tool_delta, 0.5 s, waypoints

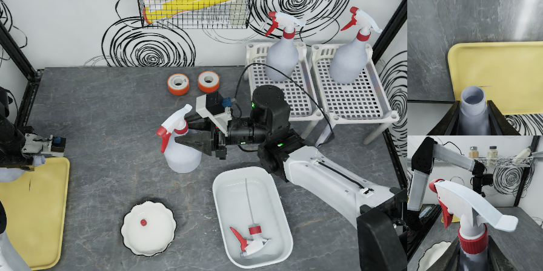R -43 568 335, -100 8 0, 0 2 100, 34. L -442 752 353, -1 100 -2, 10 -2 -99, 37. Camera 845, 0 87 50, 100 0 0

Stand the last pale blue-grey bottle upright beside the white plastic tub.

R572513415464500504494 L500506470501499500493
